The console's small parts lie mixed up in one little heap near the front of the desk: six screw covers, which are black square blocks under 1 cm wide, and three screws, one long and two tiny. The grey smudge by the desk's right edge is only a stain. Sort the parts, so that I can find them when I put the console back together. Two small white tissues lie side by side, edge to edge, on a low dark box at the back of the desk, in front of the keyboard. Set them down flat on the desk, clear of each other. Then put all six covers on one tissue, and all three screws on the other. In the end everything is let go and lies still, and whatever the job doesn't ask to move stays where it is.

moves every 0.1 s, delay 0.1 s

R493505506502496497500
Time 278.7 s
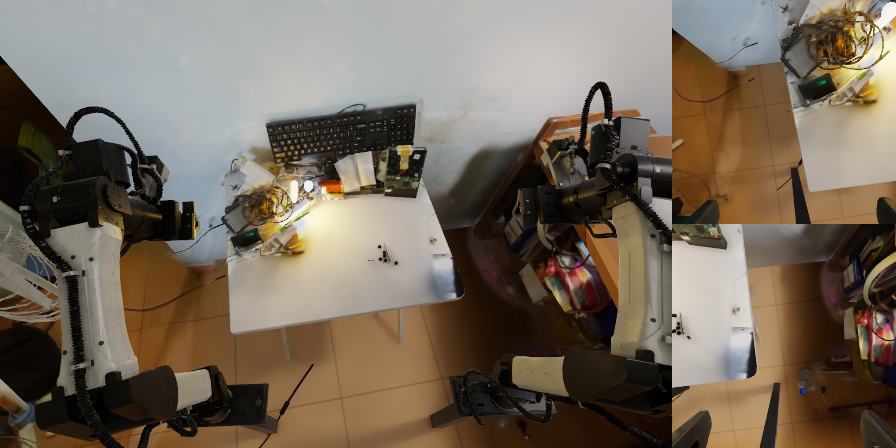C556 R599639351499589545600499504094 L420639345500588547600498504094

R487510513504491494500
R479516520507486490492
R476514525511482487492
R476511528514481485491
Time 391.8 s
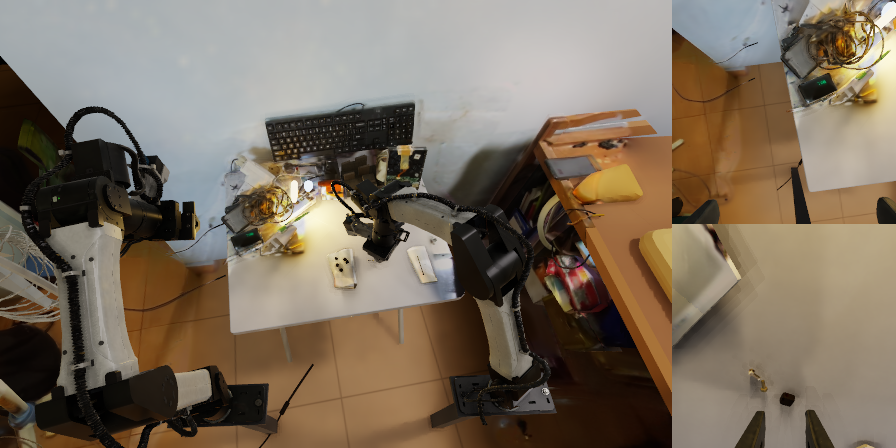C556 R529708365501600499556501583026 L420639345500588547600498504094

hold
R500500501500494500500
R499501502500488500500
R499502502500483500500
R498504503500481501500
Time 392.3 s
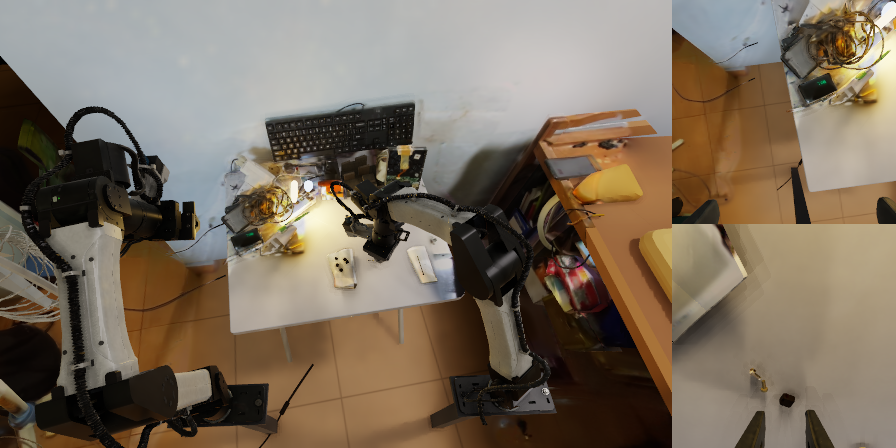C556 R529708365501600499552501585026 L420639345500588547600498504094

R498505503501485501500
R498506503501491501500
R499507502501495501500
R500506501
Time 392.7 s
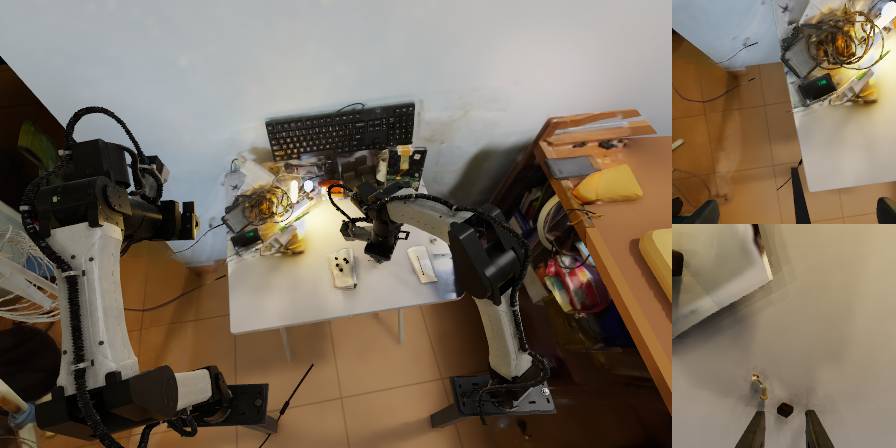C556 R529710366501600499539500592026 L420639345500588547600498504094

R500504500
hold
hold
hold
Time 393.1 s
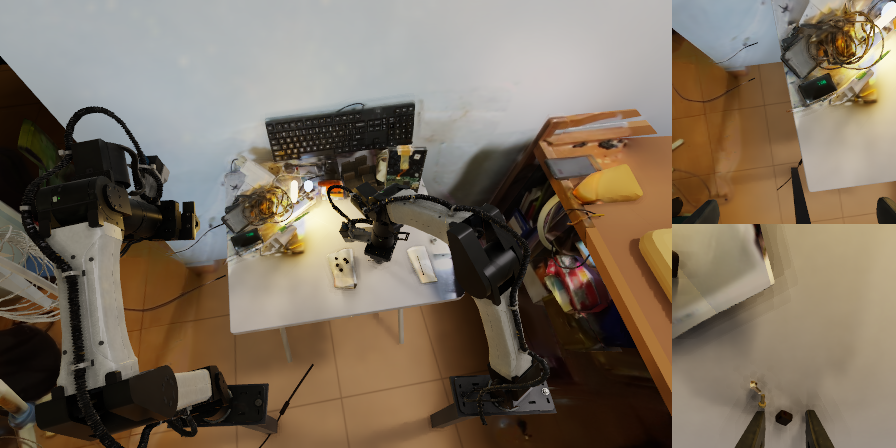C556 R528711366500600500537500593026 L420639345500588547600498504094

hold
R500501499499500500495
R500501500499500500495
R500501499499500500495
R500501499499500500495
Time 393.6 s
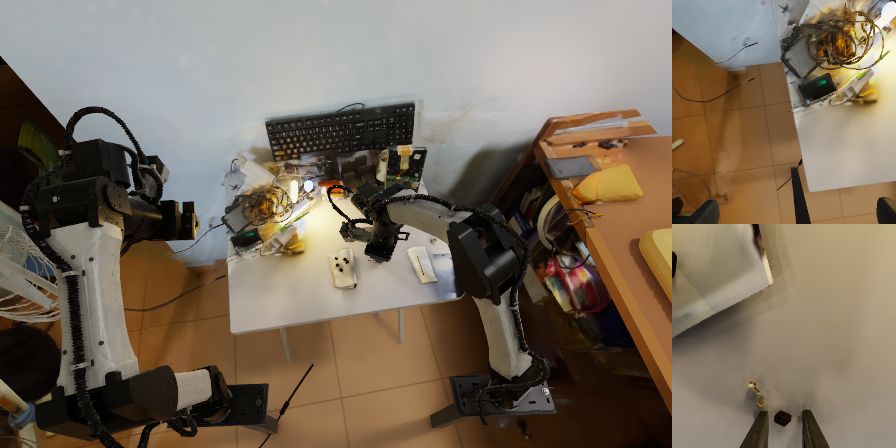C556 R529711366500600500537500593021 L420639345500588547600498504094

R500501499499500500495
R500501499499500500495
R500501499499500500495
R501501499500500499495
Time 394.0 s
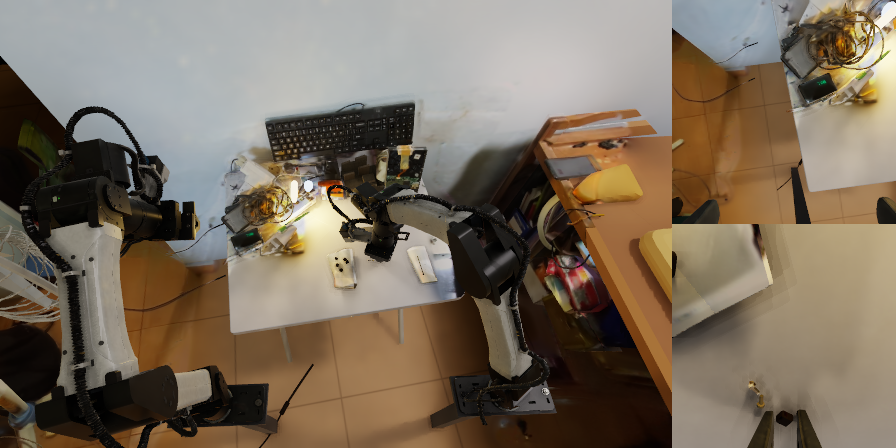C556 R529711366500600500537500593014 L420639345500588547600498504094

R501501500500500499495
R500501500500500500495
R500501499499500500495
R500501499499500500495
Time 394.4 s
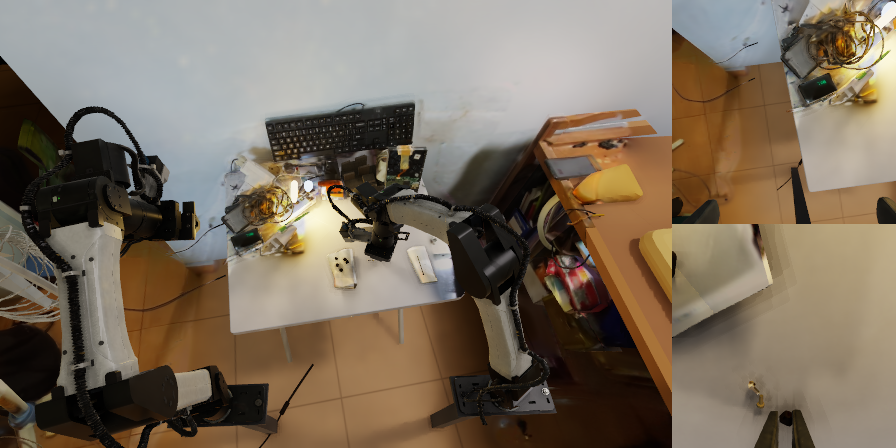C556 R529711366501600500537500593009 L420639345500588547600498504094

R500501499500500500495
R500489499500500500508
R499477499
R495466498
R490456497
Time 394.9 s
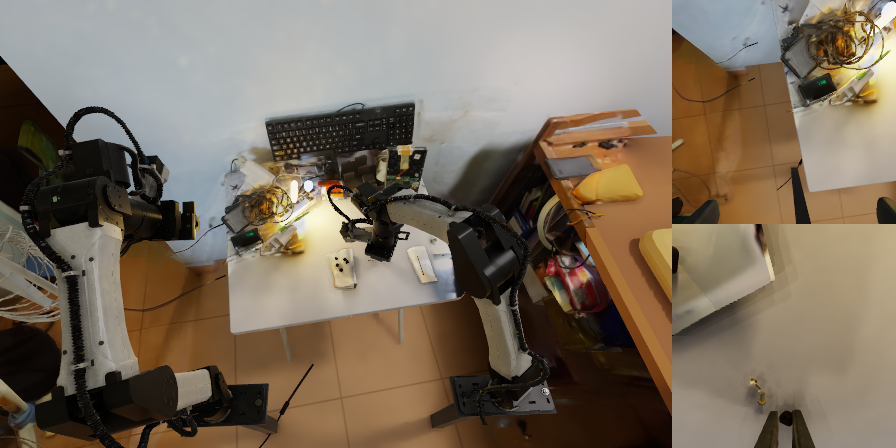C556 R529710366501600499537500593009 L420639345500588547600498504094

R477461491500497500500
R468470484499495499500
R462479479499494499500
R460487476498494498500
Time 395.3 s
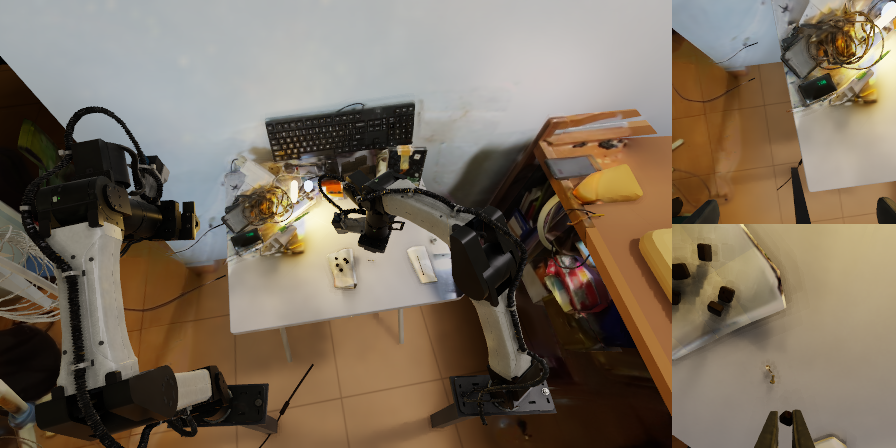C556 R524701367499600501534499594009 L420639345500588547600498504094

R464490478498496498500
R467488483499497499500
R479488488
R486495490
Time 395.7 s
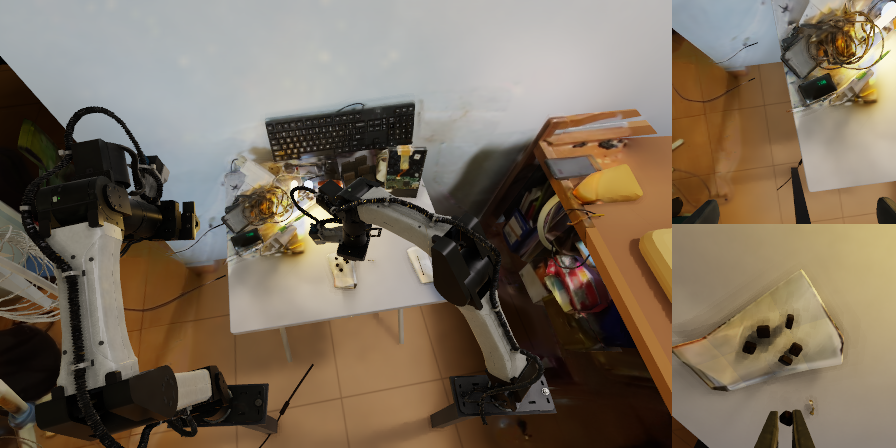C556 R511700361500600500526500597009 L420639345500588547600498504094

R491501491
R491502493499501500500
R492505493
R492505495
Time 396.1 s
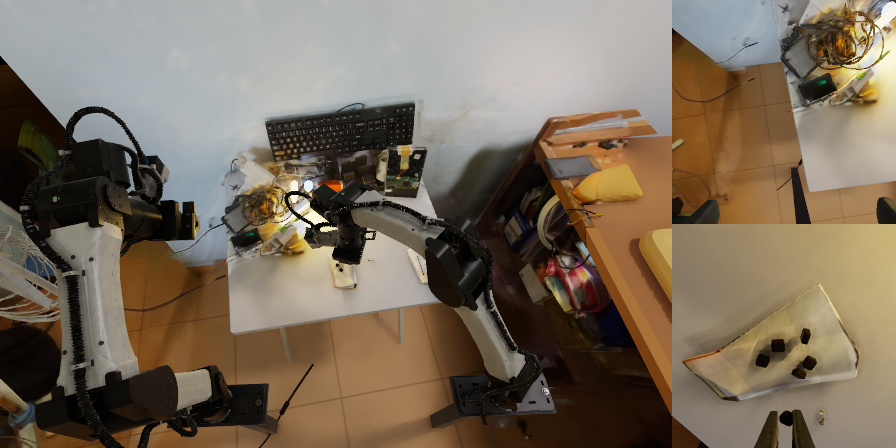C556 R508702359502600499525501597009 L420639345500588547600498504094

R493503497
R493504497
R493505497
R494504497
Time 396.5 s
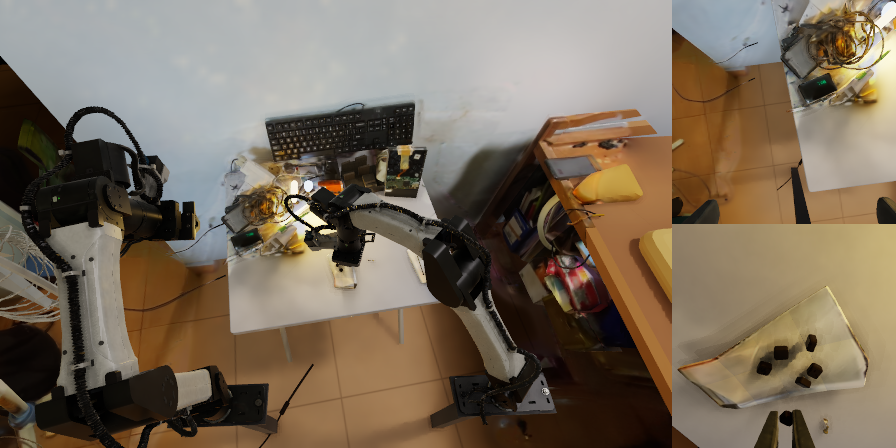C556 R508704358502600498525501597009 L420639345500588547600498504094

R493504498
R493505498
R493505498
R493503498
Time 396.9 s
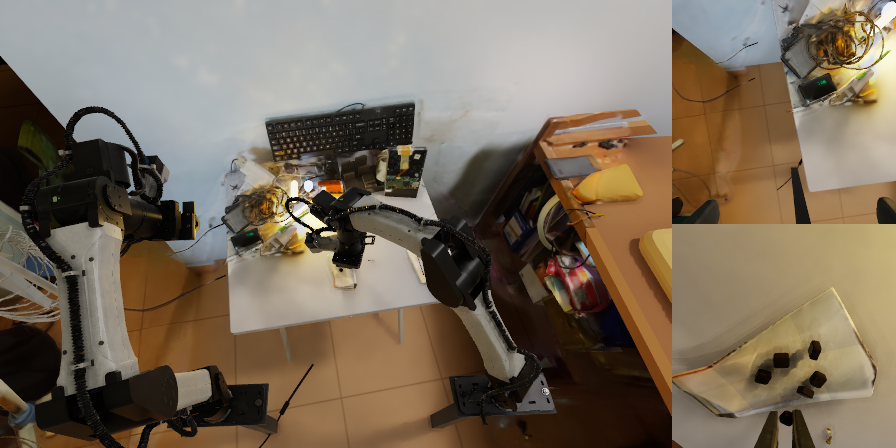C556 R508707358502600498525501597009 L420639345500588547600498504094

R492499498
R492497498
R493497498
R493497498
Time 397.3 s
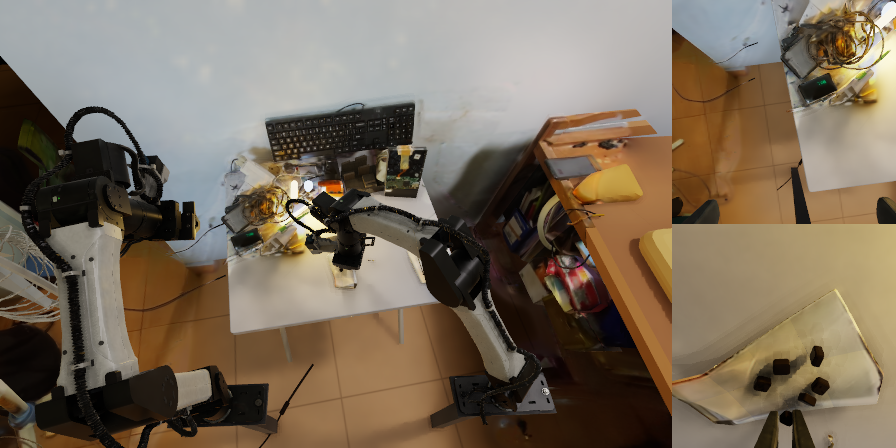C556 R508708358502600498525501597009 L420639345500588547600498504094

R494497498
R496497499
R498497500
R500497500
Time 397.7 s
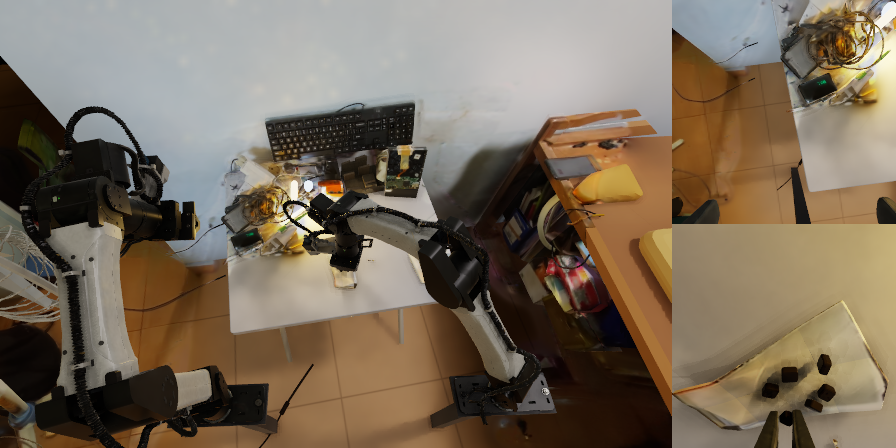C556 R506708358502600499525501597009 L420639345500588547600498504094

R500497501
R500497500
R500497500
R500497500
R500497500
R500497500
R500498500
R500498500
R500497500
R500497501
R499497501
R500497501
R500497501
R500497501
R499497501
R499497500
R499497501501500500514
R500498501501500500511
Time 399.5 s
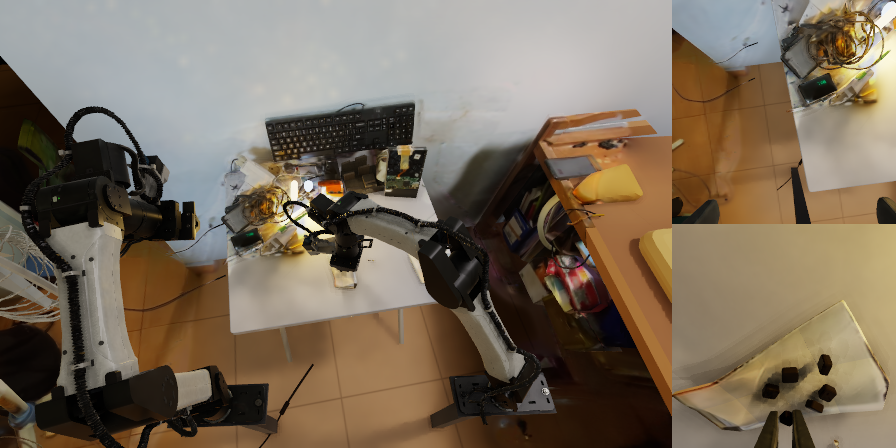C556 R506708357502600499525501597012 L420639345500588547600498504094

R500498501501500500505
R499498501
R500498501
R500498501
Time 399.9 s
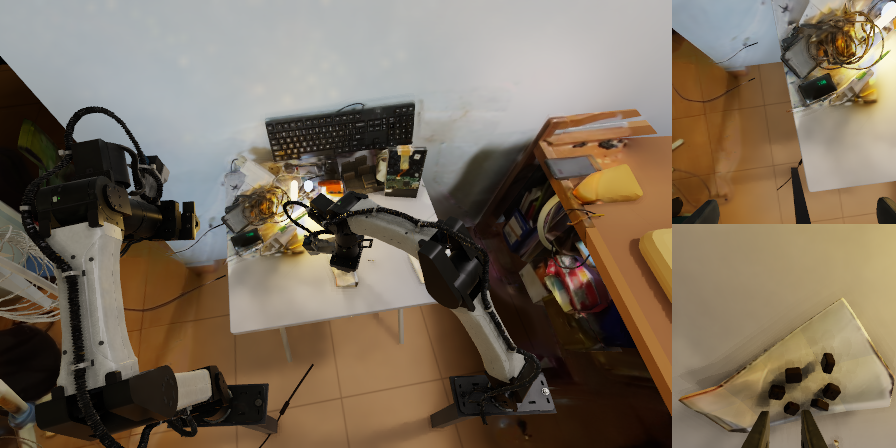C556 R506708357502600499525501597020 L420639345500588547600498504094

R500498501
R501486501
R503475501
R515471505500495500500
R527472508499490499500
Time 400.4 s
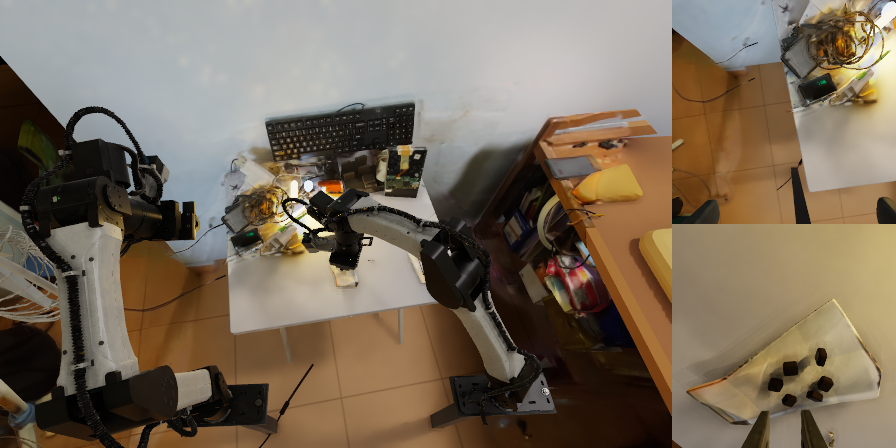C556 R506706358501600500525500597020 L420639345500588547600498504094

R540483509498484498500
R548495512497482497500
R546505508496482496500
R536513505496483496500
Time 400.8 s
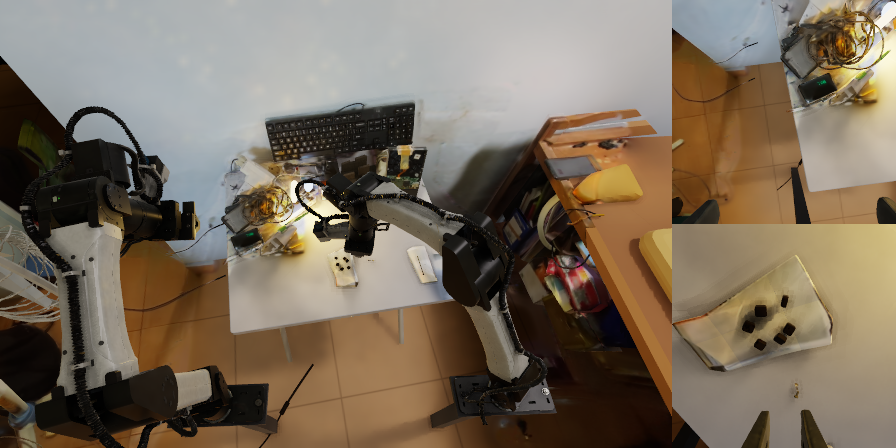C556 R513697363498600503517498599020 L420639345500588547600498504094

R526516504497484497500
R516513503499487499500
R508515502500491500500
R503515502501494500500
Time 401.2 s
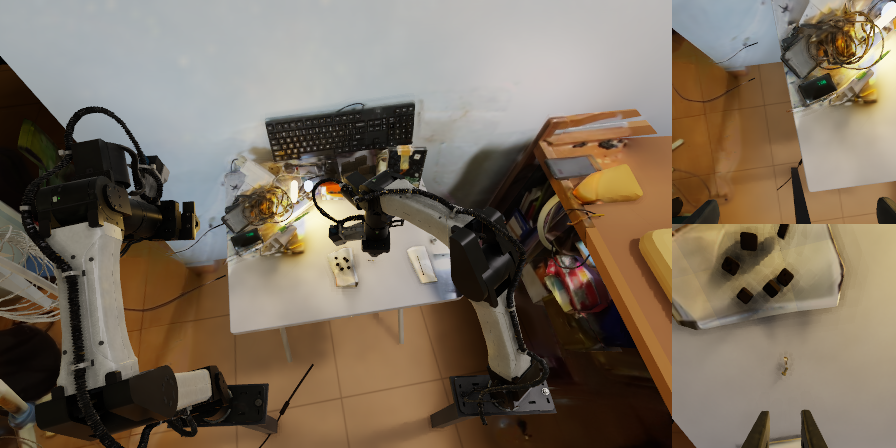C556 R524700364501600499503501600020 L420639345500588547600498504094

R502516503501496500500
R502514503
R502513502
R502514502
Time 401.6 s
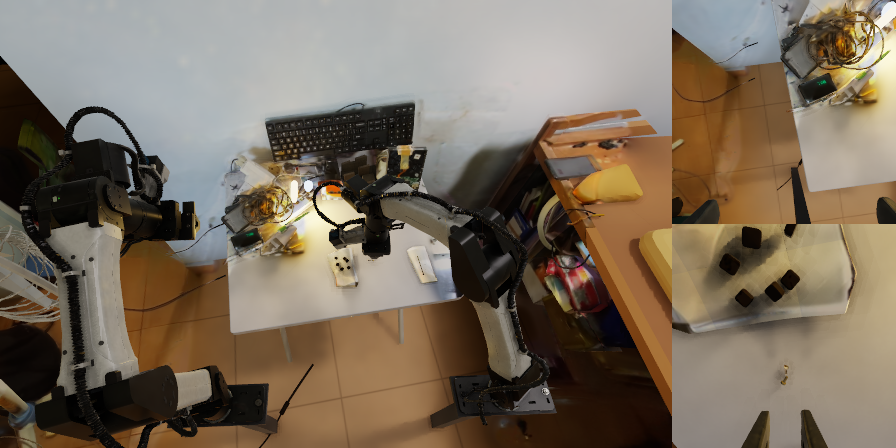C556 R523703364501600500500500600020 L420639345500588547600498504094

R503514501
R503515501
R504517500
R504517500
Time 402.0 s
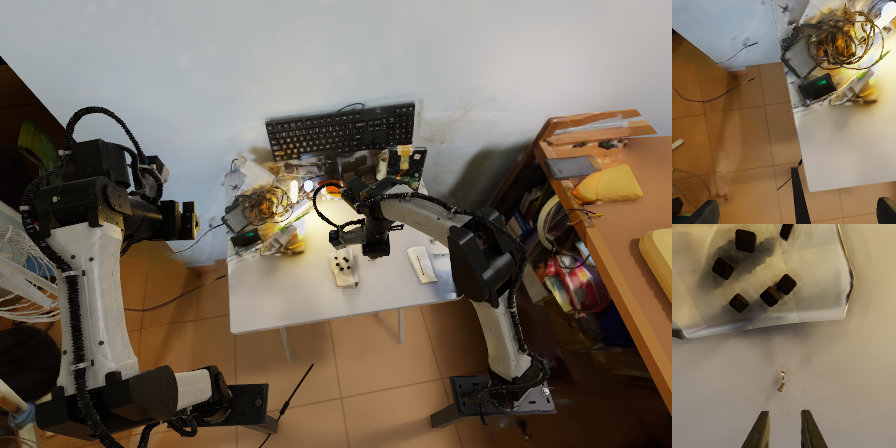C556 R523704365500600501500499600020 L420639345500588547600498504094

R504515499
R504513500
R504512500498499498500
R504512499498499498500
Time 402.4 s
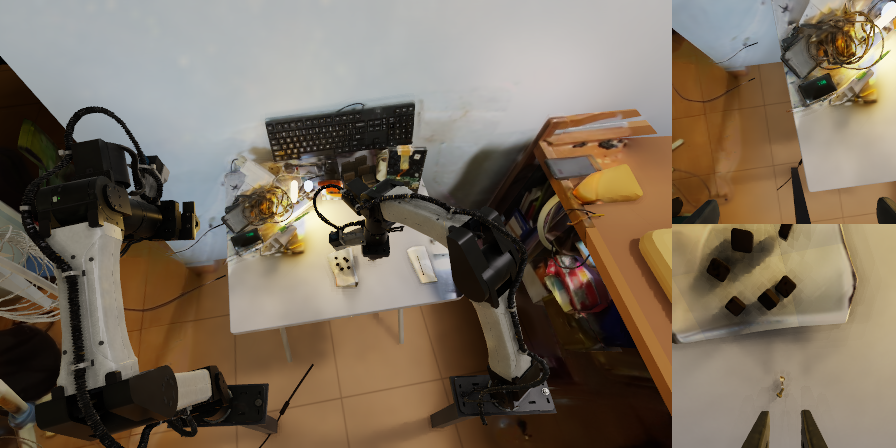C556 R523705365499600501500499600020 L420639345500588547600498504094

R504512499498499498500
R504511499498499498500
R504510499497499498500
R503509499
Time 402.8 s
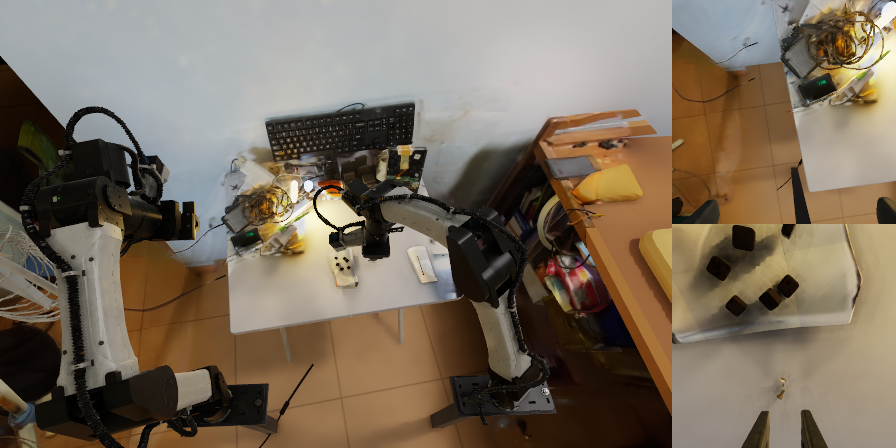C556 R523706365500600501499499600020 L420639345500588547600498504094

R503509499
R501507499
R500503499
hold
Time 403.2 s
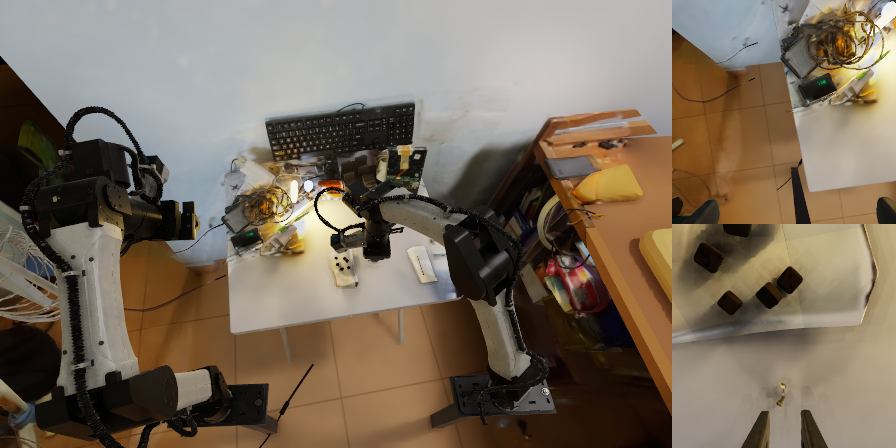C556 R524708365501600499499501600020 L420639345500588547600498504094

hold
R500498500
R500498500
hold
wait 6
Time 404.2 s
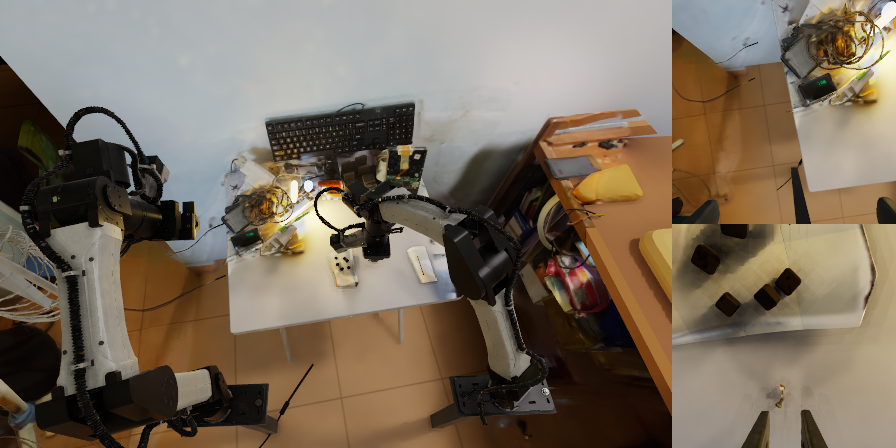C556 R524708365501600499499501600020 L420639345500588547600498504094

hold
hold
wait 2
R499502499501500500505
R498505498501500500505
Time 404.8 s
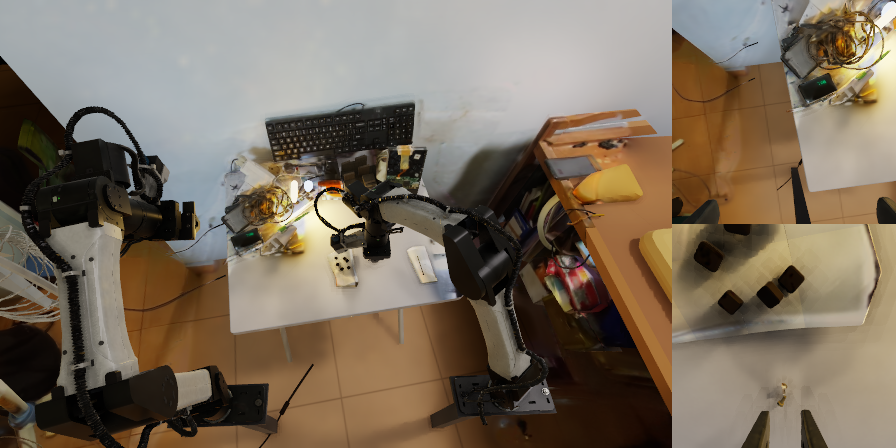C556 R524708365501600499499501600021 L420639345500588547600498504094

R498506498
R498509498
R499512499
R499514499
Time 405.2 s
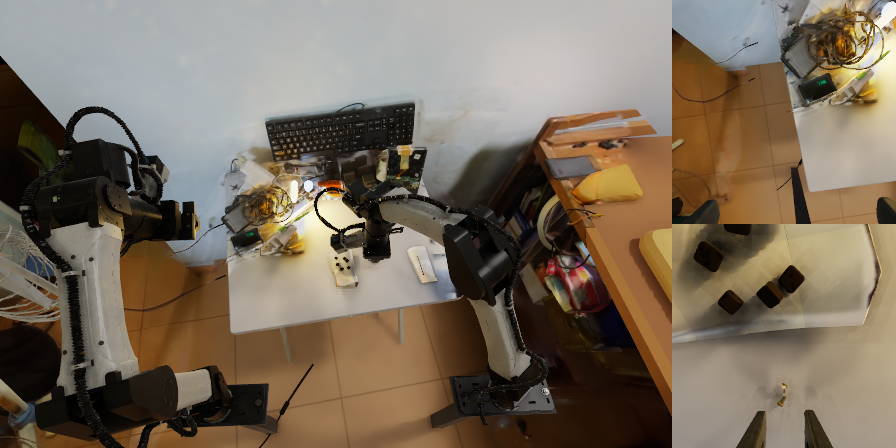C556 R524708365501600499499501600024 L420639345500588547600498504094

R499513499
R498511500
R499510500
R499509500
